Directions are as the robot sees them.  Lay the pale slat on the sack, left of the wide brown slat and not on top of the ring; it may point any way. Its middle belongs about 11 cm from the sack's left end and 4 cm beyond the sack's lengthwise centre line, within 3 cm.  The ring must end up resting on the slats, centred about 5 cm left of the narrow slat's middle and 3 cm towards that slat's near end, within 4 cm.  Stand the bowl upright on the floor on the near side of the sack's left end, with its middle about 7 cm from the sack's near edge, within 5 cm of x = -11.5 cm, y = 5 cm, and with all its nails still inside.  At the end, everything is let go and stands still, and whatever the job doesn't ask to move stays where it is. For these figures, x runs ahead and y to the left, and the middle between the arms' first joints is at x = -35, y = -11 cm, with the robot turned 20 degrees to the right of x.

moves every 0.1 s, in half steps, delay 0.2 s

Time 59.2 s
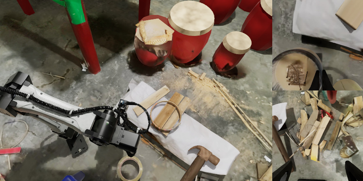C563 R572623191541587527555500416094 L479677296509593535595502469005

L513556500
L509552502
L506540502
L503536502
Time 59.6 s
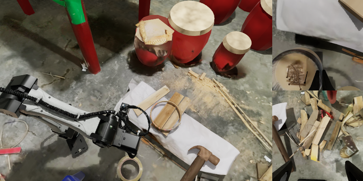C563 R572623191541587527555500416094 L481685296511593534595500469005

L502536504
L499540504
L498542503
L498536503
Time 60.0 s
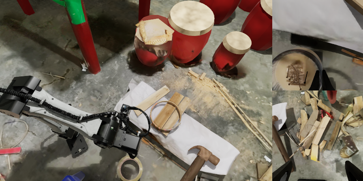C563 R572623191541587527555500416094 L482687296512593534595499469005

L498532503
L496528505
L496528505
L494526505
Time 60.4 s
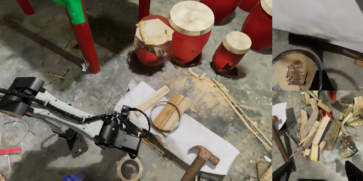C563 R572623191541587527555500416094 L482689295512593534595499469005

L494524505
L494524505
L494522505
L494522505
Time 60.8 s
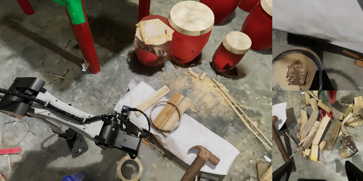C563 R572623191541587527555500416094 L482690295513593534595498469005

L494522505
L494522505
L494522505
L494520505
L498512503
L501506498
hold
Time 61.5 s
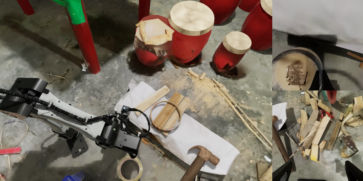C563 R572623191541587527555500416094 L481692296511593535595500470005

hold
hold
hold
hold
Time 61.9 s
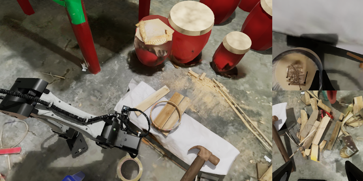C563 R572623191541587527555500416094 L482692296511593534595500469005

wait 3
L498500499499500502521
L498500499499500502521
L498500499500500500516
hold
hold
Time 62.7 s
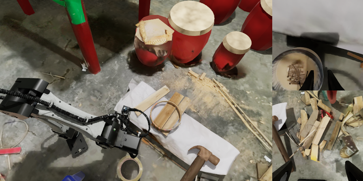C563 R572623191541587527555500416094 L482692296511593534595500469025

hold
L498492499
L498486499
L498466499
L498448499
L501416498
L504392498
L497390500
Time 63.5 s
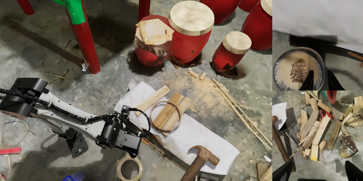C563 R572623191541587527555500416094 L482689296510593535595501469025

L489400502
L479422504501500506500
L479434504501500506500
L480448503
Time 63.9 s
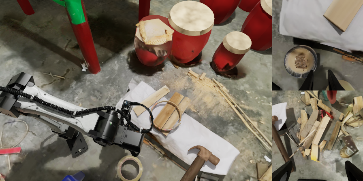C563 R572623191541587527555500416094 L484675296513593534595498469025

L486456502
L489466502
L492470501
L494474501
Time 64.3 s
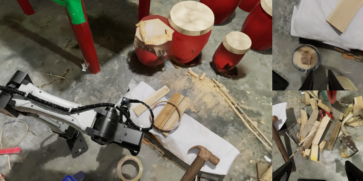C563 R572623191541587527555500416094 L482671296510593535595501469025

L497474500
L498474499
L498474499
L498474499
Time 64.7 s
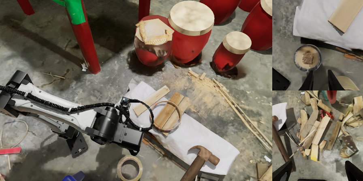C563 R572623191541587527555500416094 L482671296509593535595502469025

L498474499
L500474497
L498478499
L498490499
L498496499
hold
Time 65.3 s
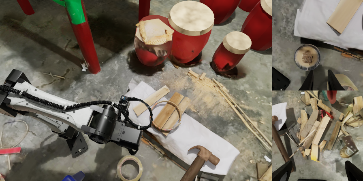C563 R572623191541587527555500416094 L482668296512593534595500469025

hold
hold
hold
hold
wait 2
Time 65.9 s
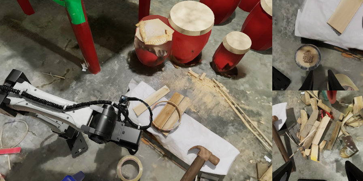C563 R572623191541587527555500416094 L482668296511593534595500469025

hold
hold
hold
hold
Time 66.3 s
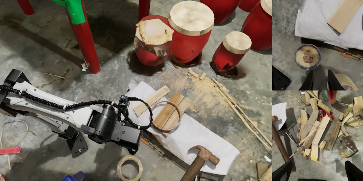C563 R572623191541587527555500416094 L482667296511593534595500469025

hold
hold
hold
hold
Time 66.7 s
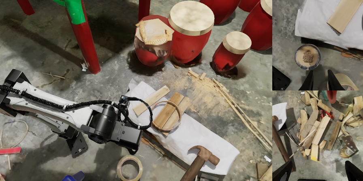C563 R572623191541587527555500416094 L482667296511593534595500469025

hold
hold
hold
hold
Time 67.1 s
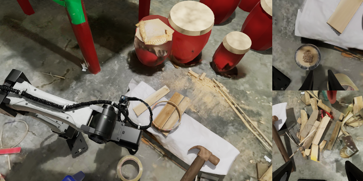C563 R572623191541587527555500416094 L482667296511593534595500469025

done
